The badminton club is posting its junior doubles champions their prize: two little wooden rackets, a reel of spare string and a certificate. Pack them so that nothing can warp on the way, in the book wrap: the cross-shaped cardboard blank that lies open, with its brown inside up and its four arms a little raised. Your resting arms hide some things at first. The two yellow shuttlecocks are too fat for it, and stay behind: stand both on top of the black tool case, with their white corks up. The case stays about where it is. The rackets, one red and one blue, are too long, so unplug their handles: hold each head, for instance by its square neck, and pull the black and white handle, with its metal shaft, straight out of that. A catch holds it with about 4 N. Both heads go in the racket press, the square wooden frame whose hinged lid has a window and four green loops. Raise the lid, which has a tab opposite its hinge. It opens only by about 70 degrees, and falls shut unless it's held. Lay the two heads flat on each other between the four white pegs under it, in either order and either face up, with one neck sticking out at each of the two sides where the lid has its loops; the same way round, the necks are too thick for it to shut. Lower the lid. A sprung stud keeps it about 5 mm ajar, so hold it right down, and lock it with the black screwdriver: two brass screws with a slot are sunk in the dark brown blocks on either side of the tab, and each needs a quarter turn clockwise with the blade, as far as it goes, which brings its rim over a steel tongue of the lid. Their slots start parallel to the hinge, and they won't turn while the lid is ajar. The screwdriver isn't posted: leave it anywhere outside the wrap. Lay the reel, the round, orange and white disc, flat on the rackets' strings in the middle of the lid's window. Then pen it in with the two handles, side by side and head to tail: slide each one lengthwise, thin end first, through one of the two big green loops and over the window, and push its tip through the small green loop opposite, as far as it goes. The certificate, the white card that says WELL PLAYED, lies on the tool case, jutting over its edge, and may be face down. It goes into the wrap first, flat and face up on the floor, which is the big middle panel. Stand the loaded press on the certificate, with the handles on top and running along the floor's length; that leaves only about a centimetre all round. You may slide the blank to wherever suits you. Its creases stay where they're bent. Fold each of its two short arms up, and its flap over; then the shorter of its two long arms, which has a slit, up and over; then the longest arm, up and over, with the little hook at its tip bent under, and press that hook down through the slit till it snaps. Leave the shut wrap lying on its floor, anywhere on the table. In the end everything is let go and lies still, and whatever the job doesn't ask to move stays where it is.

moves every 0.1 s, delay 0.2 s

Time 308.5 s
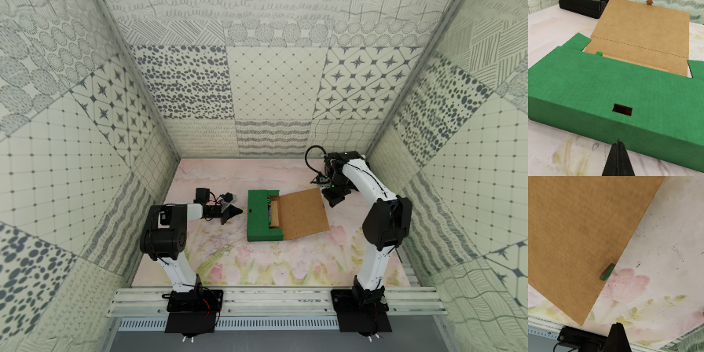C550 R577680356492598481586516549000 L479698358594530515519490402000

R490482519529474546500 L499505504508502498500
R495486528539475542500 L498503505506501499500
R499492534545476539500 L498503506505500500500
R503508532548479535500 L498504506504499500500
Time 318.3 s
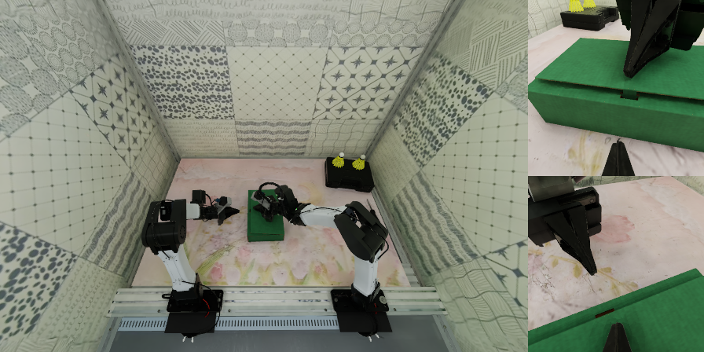C550 R492692362417547529532498595000 L474697359595526518518503402000

R508542486492501492500 L499510491494501499500
R509544485491501491500 L500510492494501498500
R509546484490501490500 L500510494494501498500
R510550483489501489500 L500509495494500499500
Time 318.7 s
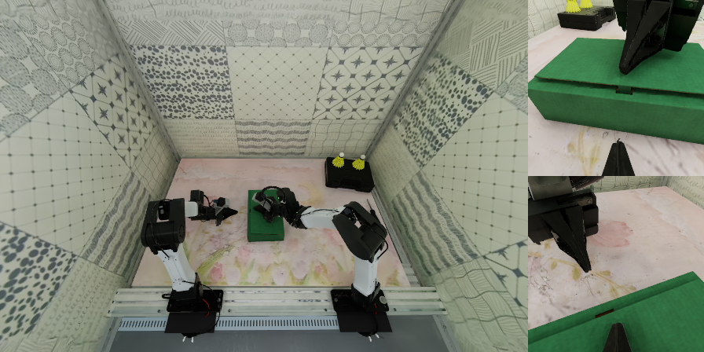C550 R492692362415543531532495595000 L473697358595526517517504402000

R510551482489501489500 L500507496495500499500
R511553481488501488500 L500503497497500499500
R511555481488501488500 L500503498
R511555481487501487500 L499502498
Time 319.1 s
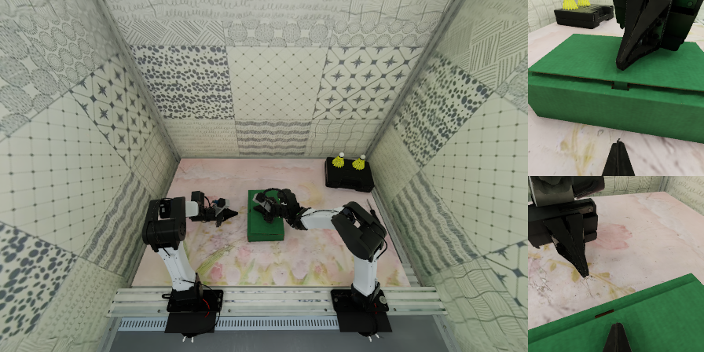C550 R492692362414540532532493595000 L473699358595526516516500401000

R511555481486501486500
R512555481485501486500
R512555481485501486500
R512555481485501486500
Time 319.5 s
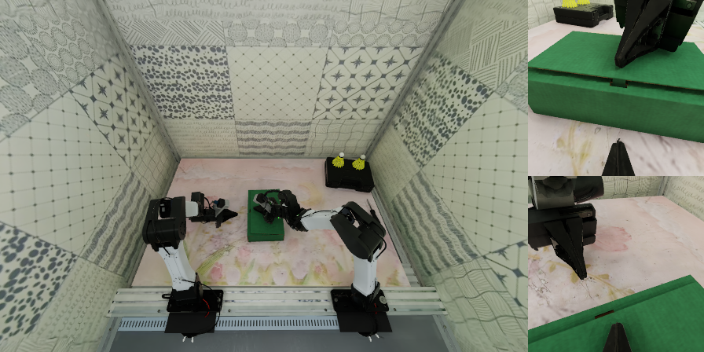C550 R492692362414539532532493594000 L473699357595525516516498401000

R512555481485501486500
R512555481485501485500
R512555481485501485500
R512556480485501485500
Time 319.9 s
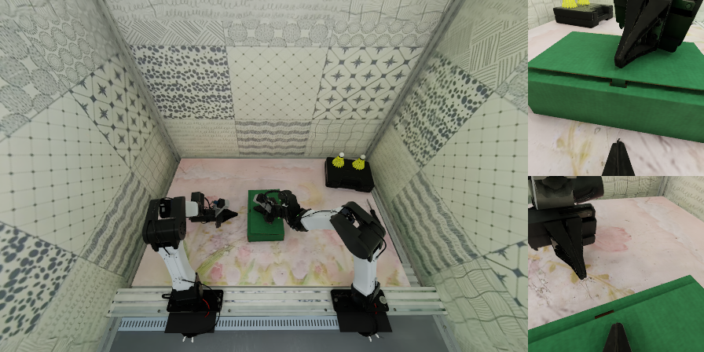C550 R492692362414539532532492594000 L473699357595525515516498401000

R512557480485501485500
R513560478485501485500
R514563477485501485500
R514563477485501485500
R514565477484501485500
R514566476483501484500
R514566476482501483500
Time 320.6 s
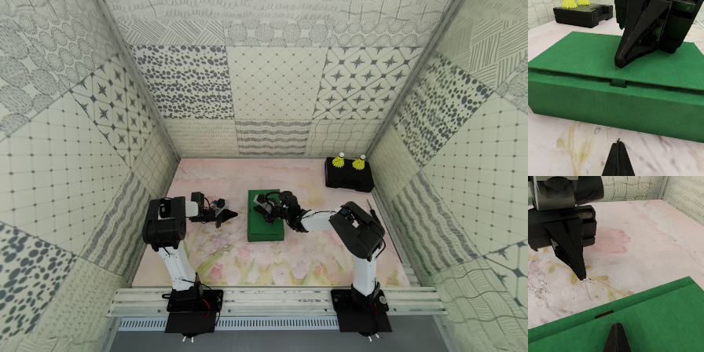C550 R492692362413536533532491594000 L473699357595525515516498401000

R514566476482501483500
R515566476482501483500
R514566476482501483500
R514566476482501483500
R514566476482501483500
R514566476482501483500
R515566476482501482500
R515568476482501482500
R515568476482500482500
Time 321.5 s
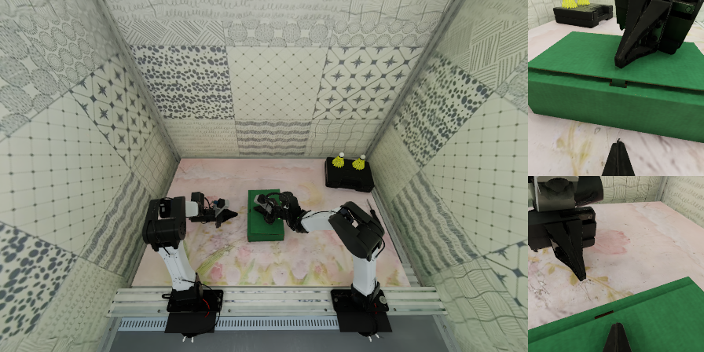C550 R492692362413535534532491594000 L473699357595525515516499401000

R515567475482500483500
R515567475482500482500
R515567476482501482500
R515568476482501482500
R515567476482500482500
R515567476482500483500
R515568476482500482500
R515567476482500482500
R515568476482501482500
R515567476482501482500
R515567476482501482500
R515568475482500482500
R500500500500500500500
hold
R500504499
R501505499
R501505499
R500504499496502495500
R500504499494503492500
R500502499489507485500
R500501498484511479500
R501499497481514474500
R504498497480516472500
R509498498480517471500
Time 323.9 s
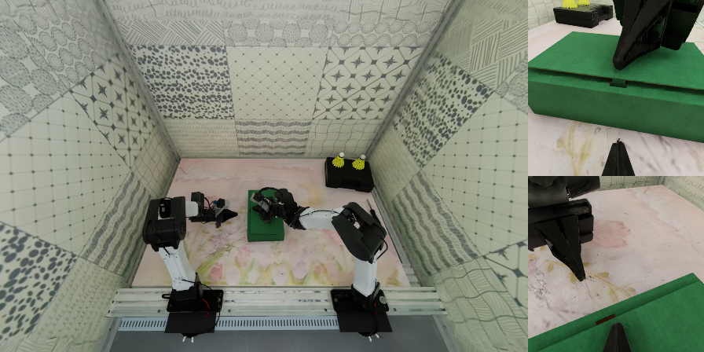C550 R489692361421551533536497593000 L473699357595525515516499401000

R512501497480518470500
R514510495478518468500
R516523493477518466500
R520530490475518464500
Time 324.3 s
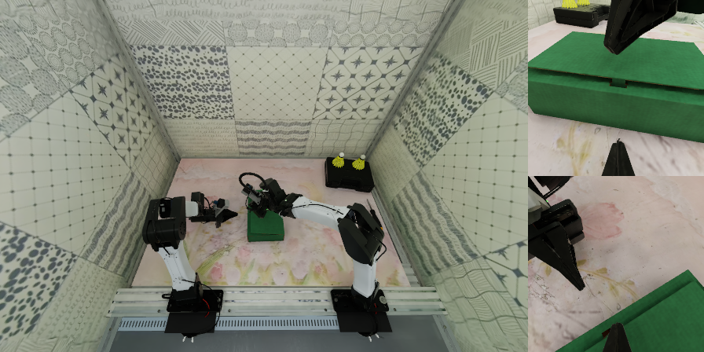C550 R486684363438571533548501587000 L473699357595525515516499401000

R523529487476517464500
R524521487480515469500
R525516485484512474500
R525512484488508480500
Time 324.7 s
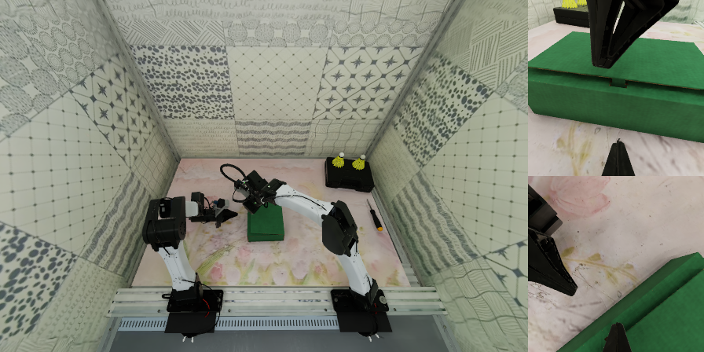C550 R484689364463590524561504579000 L473699357595525515516499401000

R521509487493505486500
R517506490496503490500
R512504493498502493500
R508502496499501494500
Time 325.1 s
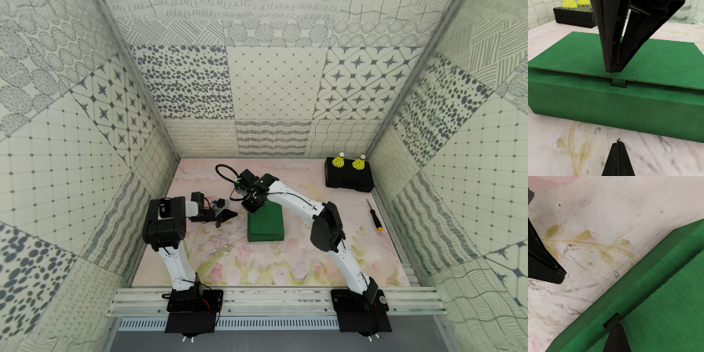C550 R489692361475595517566504575000 L473699357596525515516499401000

R507502497500501495500
R504501498500501496500
R502501499
hold
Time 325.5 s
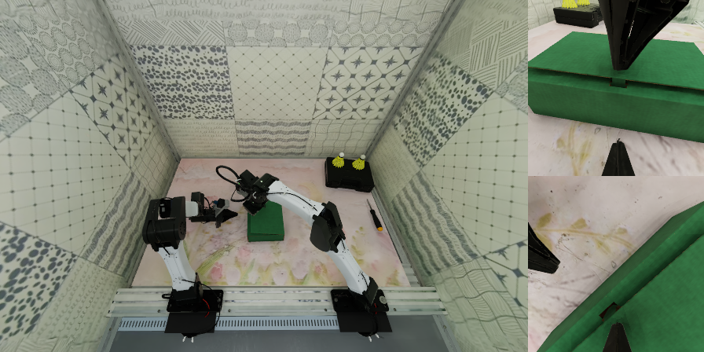C550 R490692360479596516567502575000 L473699357596525515516499401000

hold
hold
hold
hold
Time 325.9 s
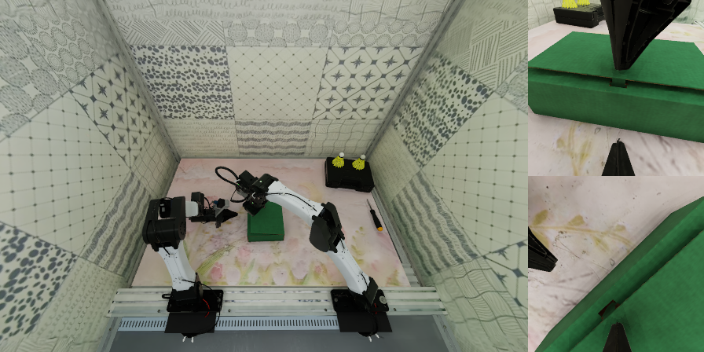C550 R491692360481597516567501574000 L473699357596525515516499401000

R499501501
R499502501
R500507500
R501511499498500499500
R503517497497500497500
R506522495496500496500
R508527493495500494500
R510534491493500493500
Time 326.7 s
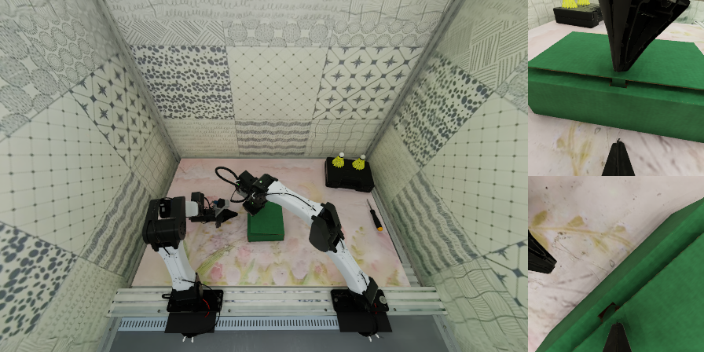C550 R490693360480597516567501574000 L473699357596525515516498401000

R512539490492500491500
R514543488491500490500
R514544488491500490500
R514545488491500490500
R500500500500500500500
R500500500
hold
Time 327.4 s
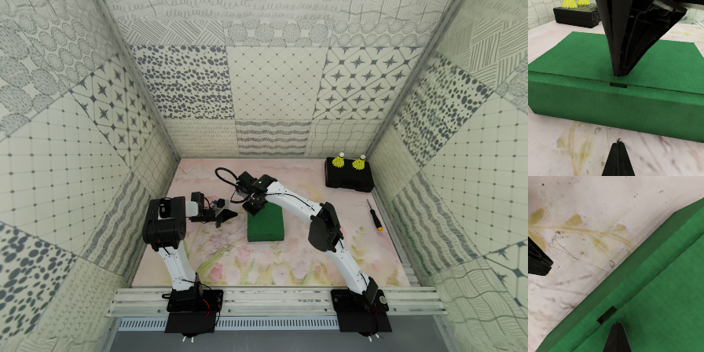C550 R490694360481597516567501574000 L473699357596525515516499401000

hold
R501496499 L497497500500500500540
R501490499 L494494500500500500540
R505478499500501500540 L486486500500500500540
R509469498500501500540 L480481499500500500521
R527471495501504501540 L477477496499500500513
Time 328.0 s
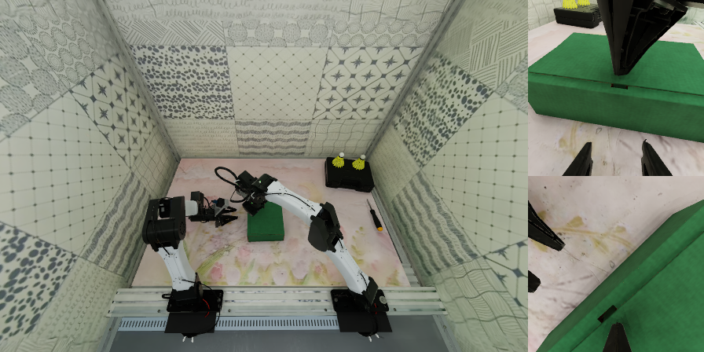C550 R490691361480597516567501574016 L471697358595526516517499401046

R543473493502506502521 L478477491
R558474491504508503513 L484483487496501499500
R558462501510510509500 L489487487495502499500
R555460507513511512500 L496494487495502499500
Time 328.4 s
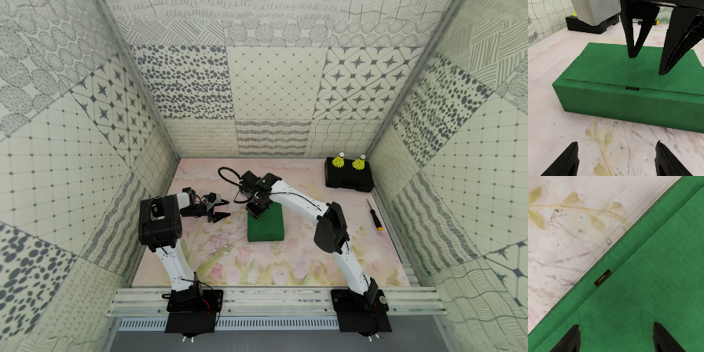C550 R502689354486598512569501572060 L463690360595526518518503402058

R553464506513510512500 L499498490496502499500
R552471504512510510500 L500500491497501500500
R552475502511509509500 L500501494497501500500
R542479502510507508500 L499501496
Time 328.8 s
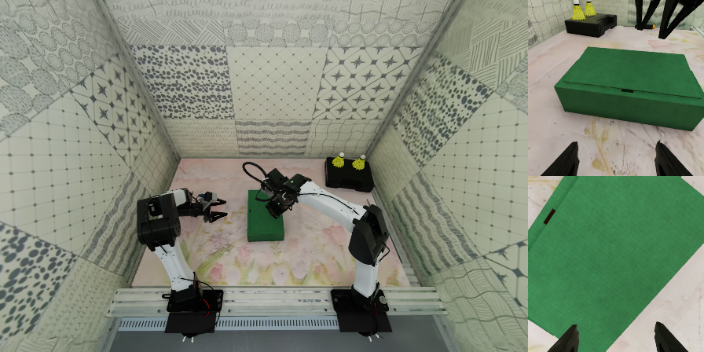C550 R521681354481596522577500564060 L462688358595525516517501401058

R532480502509505507500 L499501496
R515485503507502505500 L499502497
R506490502505499503500 L499502498
R502493502504498503500 L500502499
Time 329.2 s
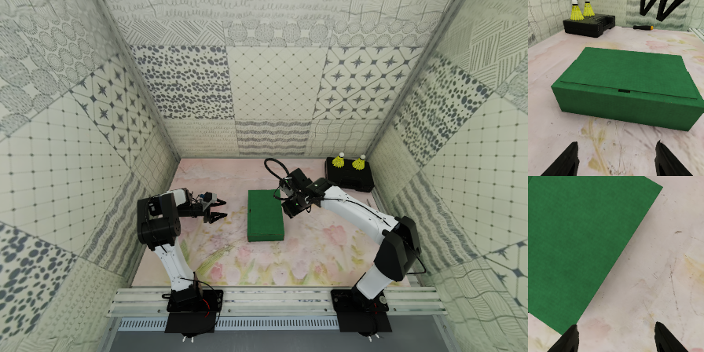C550 R533677353479593530582501557060 L462687357596524516517499401058

R503494501503498502500
R503494501503499502500
R503494501503499502500
R503493500502499502500
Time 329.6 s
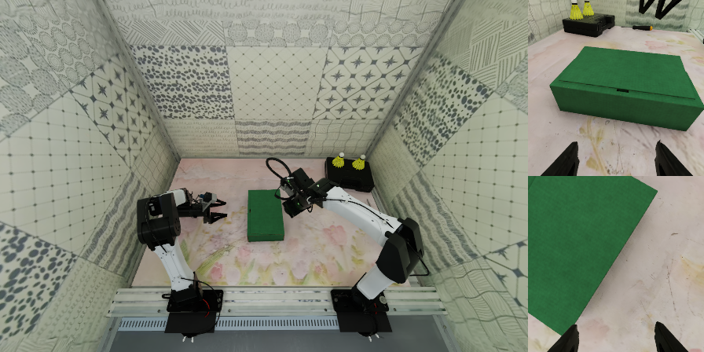C550 R533677354478593531582500558060 L462688357596525516516499401058

R502493500
R500496501
hold
hold
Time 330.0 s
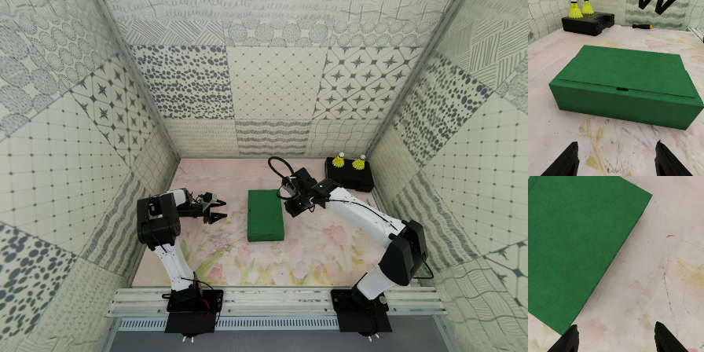C550 R534675354477592533582500558060 L462688357596525515516499401058

hold
hold
hold
hold
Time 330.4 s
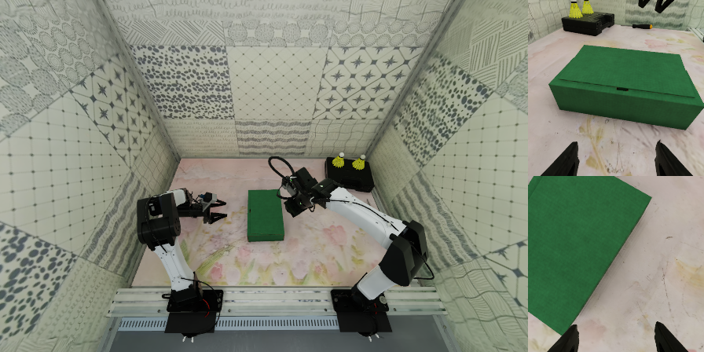C550 R534675354477592533581500558060 L462688357596525515516499401058

hold
hold
hold
hold
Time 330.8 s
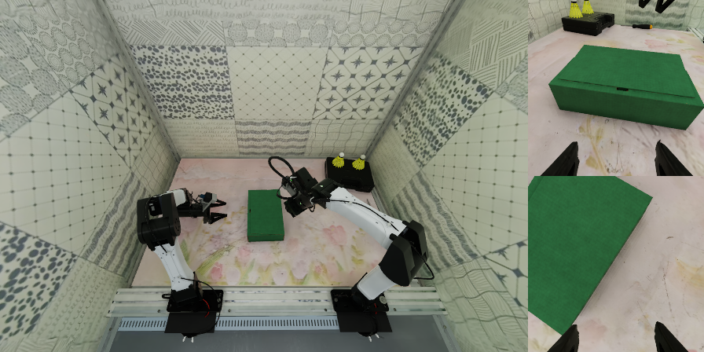C550 R534675354476592533581500558060 L462688357596525515516498401058

hold
hold
hold
hold
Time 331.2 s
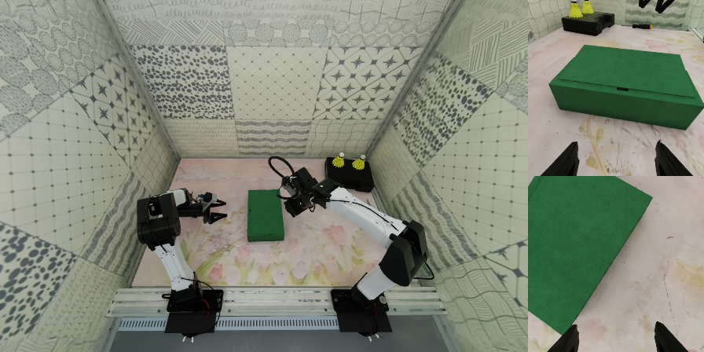C550 R534675354476592533581500558060 L461688357596525515516499401058

done
